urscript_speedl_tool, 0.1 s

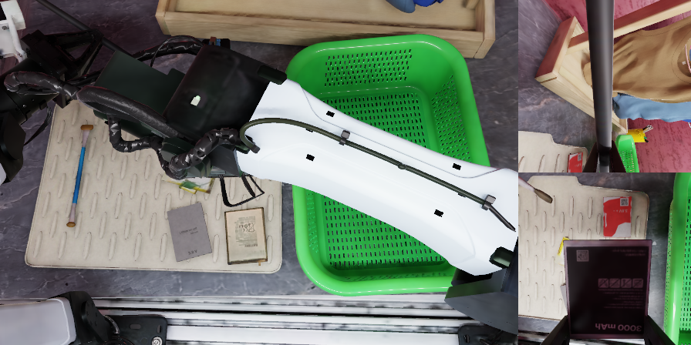R -87 528 223, -8 94 32, 100 7 4, 62. L -277 524 396, 57 24 78, 41 -91 -3, 10. Camera 705, -8 94 34, 100 8 0

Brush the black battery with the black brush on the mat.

speedl(in_tool([-0.044, -0.004, 0.178, -0.05, -0.02, 0.09]), a=5) # right
rq_move(121) # right
speedl(in_tool([0.024, -0.008, -0.012, 0.04, 0.06, 0.00]), a=5) # left
rq_move(255) # left
